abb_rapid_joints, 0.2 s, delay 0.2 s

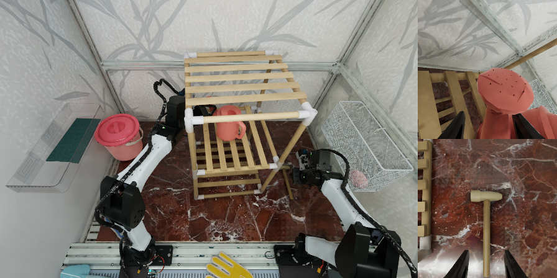R joints -9 70 44 -33 -6 -8, 301 -338 114, 53 1 -85, 1 -100 -1, 40. L joints -21 99 91 -7 23 -45, 471 54 352, 69 -69 -23, -31 -57 76, 52. Camera -120 64 893, 63 -1 -78, 0 -100 1
T_ROB_R: MoveAbsJ [-9.4,69.9,44.5,-33.0,-5.5,-8.5], vmax, fine, tool0;
T_ROB_R: g_MoveTo 40.0;
T_ROB_L: MoveAbsJ [-21.0,98.7,90.8,-7.5,23.3,-45.3], vmax, fine, tool0;
T_ROB_L: g_MoveTo 51.9;

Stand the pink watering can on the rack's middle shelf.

T_ROB_R: g_MoveTo 39.3;
T_ROB_L: MoveAbsJ [-15.6,87.3,83.5,-12.8,27.8,-43.3], vmax, fine, tool0;
T_ROB_L: g_MoveTo 52.6;
